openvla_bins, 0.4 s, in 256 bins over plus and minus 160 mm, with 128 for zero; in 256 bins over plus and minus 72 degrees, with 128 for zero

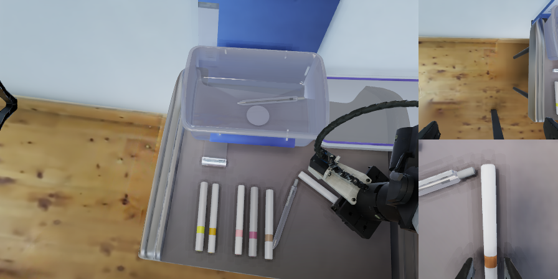R 238 112 682, -19 16 97, 65 -72 24, 30. L -274 -43 432, 6 -11 99, 100 8 -5, 93. Camera 704, 0 -36 -93

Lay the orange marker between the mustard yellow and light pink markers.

128 130 136 124 127 129 45 128 128 128 128 128 128 255
